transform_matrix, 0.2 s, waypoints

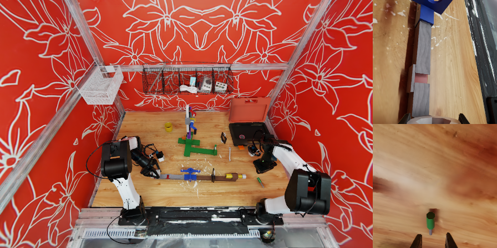R 211 -343 67, -6 -4 -100, 36 -93 2, 22. L 204 228 54, -37 -70 -61, -87 3 49, 48. Camera -138 59 881, 65 1 -76, 0 -100 -1
right matrix: 0.930 0.363 -0.057 0.211 0.361 -0.932 -0.040 -0.343 -0.068 0.017 -0.998 0.067; gripper: 0.022
left matrix: 0.325 -0.869 -0.373 0.204 -0.718 0.030 -0.695 0.228 0.615 0.493 -0.615 0.054; gripper: 0.048

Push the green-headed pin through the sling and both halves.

right matrix: 0.936 0.332 -0.118 0.193 0.329 -0.943 -0.047 -0.348 -0.127 0.005 -0.992 0.066
left matrix: 0.323 -0.870 -0.373 0.203 -0.719 0.031 -0.694 0.229 0.615 0.493 -0.615 0.054; gripper: 0.004
